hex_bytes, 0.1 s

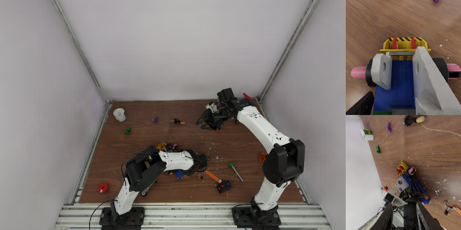R 113 664 478, -69 71 13, 70 70 -15, 37. L -48 840 380, -51 64 58, 76 2 65, 87. Camera 879, -3 77 64, 100 4 0

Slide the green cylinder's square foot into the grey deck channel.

8008008008008008009748008008008008008000C7
